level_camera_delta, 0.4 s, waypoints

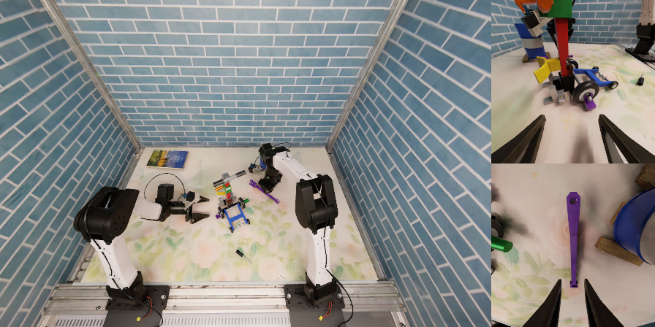R 113 742 461, -3 100 2, 62 0 79, 32. L -166 762 374, 96 25 13, 14 -1 -99, 73. Camera 801, 1 77 64, 100 -1 0

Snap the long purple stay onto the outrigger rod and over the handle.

R498524501501500500499 L526506503501499500501
